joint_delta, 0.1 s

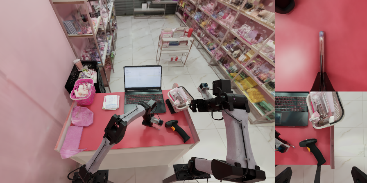R joints -12 76 98 -84 -7 -11, 274 -347 326, 48 2 -87, 1 -100 -2, 95. L joints -46 147 126 -63 19 71, 317 -100 14, -17 -30 -94, -88 48 0, 6. Camera -81 24 901, 65 -4 -76, -6 -100 -1

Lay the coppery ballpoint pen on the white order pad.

R500500500500500500501 L501499526458494501494
